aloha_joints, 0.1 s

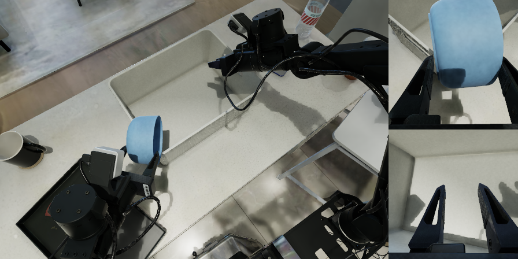R joints 5 116 -77 -7 17 11, 527 -240 209, 72 36 -59, 18 -92 -34, 35. L joints -34 102 -46 -38 -11 2, 380 52 254, 64 -67 -39, -69 -71 9, 64. Camera 193 34 724, 34 -21 -92, -52 -85 0
[-0.591, 1.782, -0.808, -0.668, -0.185, 0.042, 0.63, 0.091, 2.016, -1.343, -0.121, 0.291, 0.192, 0.34]

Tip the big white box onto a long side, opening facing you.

[-0.617, 1.686, -0.706, -0.664, -0.125, 0.121, 0.57, 0.070, 2.032, -1.413, -0.018, 0.273, 0.160, 0.35]
